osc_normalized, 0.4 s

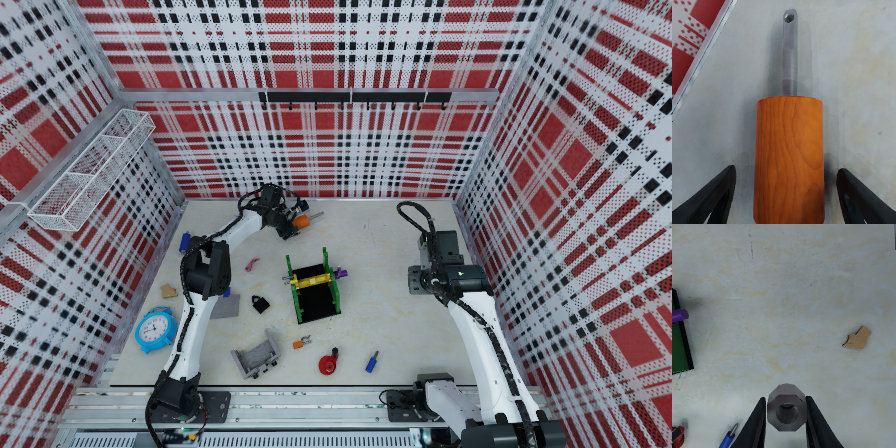R 255 -296 202, 50 0 -87, 1 -100 0, 27. L 590 89 31, 48 -38 -79, -83 -49 -27, 74. Camera -124 -71 879, 65 0 -76, 0 -100 0

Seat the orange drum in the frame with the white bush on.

[0.000, 0.000, 0.000, 0.000, 0.000, 0.000, 1.00, -0.001, 0.000, 0.003, 0.000, 0.000, 0.000, -0.57]
